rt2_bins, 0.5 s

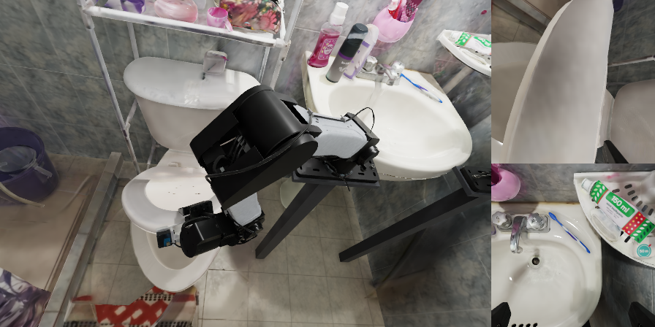R 276 -181 314, 47 -1 -88, -2 -100 0, 95. L -70 577 -188, 39 62 -69, 76 21 62, 47. Camera -314 519 449, 56 -14 -81, -1 -99 17

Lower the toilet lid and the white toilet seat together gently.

0 128 128 128 128 128 128 0 88 129 47 98 113 147 66
